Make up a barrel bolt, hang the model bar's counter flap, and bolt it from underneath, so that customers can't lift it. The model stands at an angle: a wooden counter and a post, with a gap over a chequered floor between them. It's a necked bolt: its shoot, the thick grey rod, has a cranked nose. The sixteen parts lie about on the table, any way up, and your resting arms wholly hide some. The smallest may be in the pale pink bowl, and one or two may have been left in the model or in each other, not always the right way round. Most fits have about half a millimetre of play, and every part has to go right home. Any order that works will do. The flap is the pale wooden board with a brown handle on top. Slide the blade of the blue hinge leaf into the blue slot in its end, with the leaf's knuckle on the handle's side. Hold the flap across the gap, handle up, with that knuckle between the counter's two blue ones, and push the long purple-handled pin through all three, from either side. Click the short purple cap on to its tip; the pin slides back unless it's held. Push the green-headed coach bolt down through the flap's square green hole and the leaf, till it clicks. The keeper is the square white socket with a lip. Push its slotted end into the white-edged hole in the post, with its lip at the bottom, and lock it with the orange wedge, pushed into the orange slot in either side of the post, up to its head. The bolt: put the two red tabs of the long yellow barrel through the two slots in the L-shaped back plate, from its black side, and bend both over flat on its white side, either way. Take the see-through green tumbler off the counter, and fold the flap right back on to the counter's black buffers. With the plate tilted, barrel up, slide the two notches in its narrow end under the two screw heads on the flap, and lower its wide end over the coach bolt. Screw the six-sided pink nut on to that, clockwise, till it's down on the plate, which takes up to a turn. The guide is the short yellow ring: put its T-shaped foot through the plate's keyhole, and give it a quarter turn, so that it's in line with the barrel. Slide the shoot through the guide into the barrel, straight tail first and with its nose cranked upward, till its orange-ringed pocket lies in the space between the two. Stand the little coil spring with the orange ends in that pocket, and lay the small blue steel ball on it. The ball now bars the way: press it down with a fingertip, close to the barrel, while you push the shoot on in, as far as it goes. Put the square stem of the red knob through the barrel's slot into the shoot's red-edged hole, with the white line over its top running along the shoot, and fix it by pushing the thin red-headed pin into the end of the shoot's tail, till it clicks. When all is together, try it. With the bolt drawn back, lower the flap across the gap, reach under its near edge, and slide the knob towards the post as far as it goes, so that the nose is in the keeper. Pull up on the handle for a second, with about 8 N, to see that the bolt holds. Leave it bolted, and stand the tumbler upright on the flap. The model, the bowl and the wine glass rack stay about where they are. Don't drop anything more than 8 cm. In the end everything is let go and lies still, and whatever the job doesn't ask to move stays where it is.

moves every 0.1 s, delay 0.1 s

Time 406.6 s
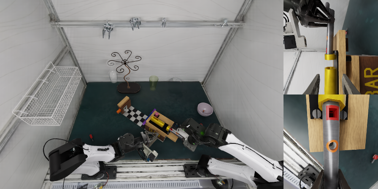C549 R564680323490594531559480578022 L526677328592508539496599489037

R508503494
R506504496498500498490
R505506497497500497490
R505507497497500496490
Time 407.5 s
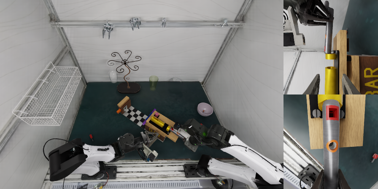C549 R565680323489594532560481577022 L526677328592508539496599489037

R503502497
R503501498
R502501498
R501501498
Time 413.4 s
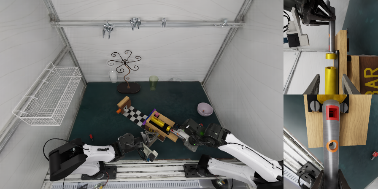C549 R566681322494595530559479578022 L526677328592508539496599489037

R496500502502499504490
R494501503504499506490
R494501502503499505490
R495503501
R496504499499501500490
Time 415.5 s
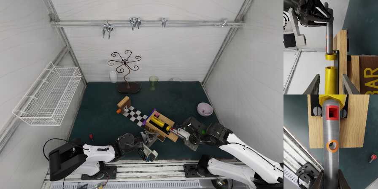C549 R565680323491595530556480580022 L526677328592508539496599489037

R493503502501503502490
R494504502501503501490
R496506502500502499490
R497505503
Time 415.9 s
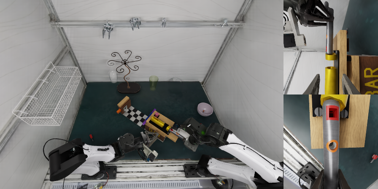C549 R564680323491595530557481580022 L526677328592508539496599489037

R498504503
R499504503
R499503502
R499503502
R499503502
R499503502
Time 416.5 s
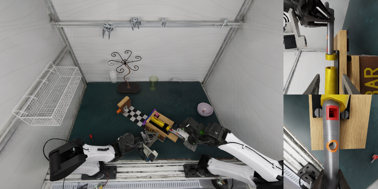C549 R564680323491595530557481580022 L526677328592508539496599489037

R499503502
R499503501
R500502500
hold
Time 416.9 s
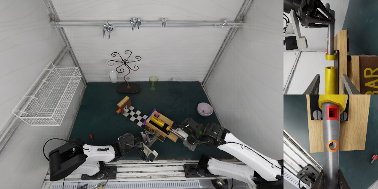C549 R564681324491595531558480579022 L526677328592508539496599489037

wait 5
R498500502
R494500504
R491499506
R489498508
R487498509501501501490
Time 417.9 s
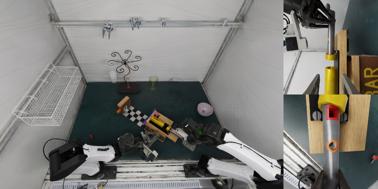C549 R563681324492595531558480579022 L526677328592508539496599489037

R485498510
R484499511
R483499513
R481499514501500503490
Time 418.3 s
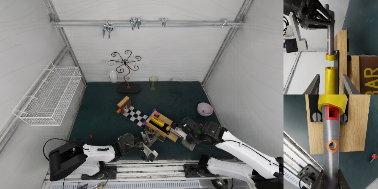C549 R563681324494595530559479578022 L526677328592508539496599489037

R480499515502500504490
R480499515502500504490
R480499515503500505490
R480499515503500506490
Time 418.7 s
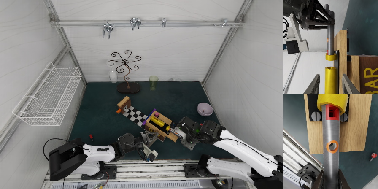C549 R563681324496596528558479578022 L526677328592508539496599489037

R479498515504499506490
R479498514504499507490
R479498514504499507490
R479498515504499507490
R479498515504500507490
R479498514504499507490
R479498514504499507490
R479498514504499507490
R479498514504499507490
R479498514504499507490
R500500500500500500490
hold
hold
R499502501
R499502501
R499502500501501499490
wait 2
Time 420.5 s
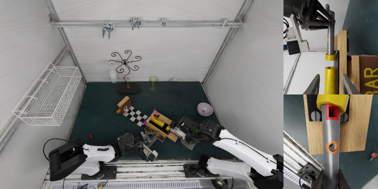C549 R563681324498596529558478578022 L526677328592508539496599489037

R498504502502500502490
R497505504504500505490
R496505503503501504490
R494502502
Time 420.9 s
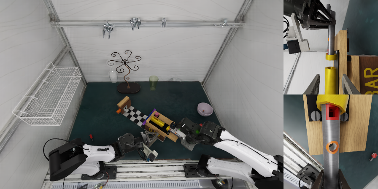C549 R563682324496595530559478578022 L526677328592508539496599489037

R494498502500502500490
R494497501
R493496501499503499490
R493496501499503500490
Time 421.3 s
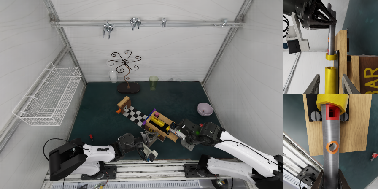C549 R563682324496595531560478577022 L526677328592508539496599489037

R494495503499501499490
R496495505499499499490
R496494506499498499490
R496494506499497499490
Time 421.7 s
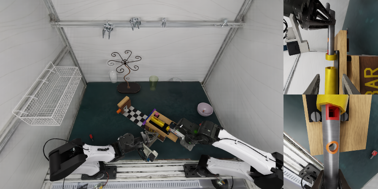C549 R563681324499596529561477576022 L526677328592508539496599489037

R496495507500496501490
R496497507501496502490
R496498507502495503490
R496499507503496504490
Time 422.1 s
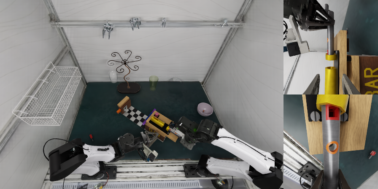C549 R563680324500596527558477578022 L526677328592508539496599489037

R495501508503496504490
R495502508503496505490
R493502506502498504490
R491501505502499504490
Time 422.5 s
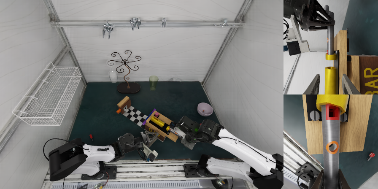C549 R563681325498596528556477580022 L526677328592508539496599489037

R490500503502501503490
R490499503502502504490
R488499505502503504490
R487499507502502503490
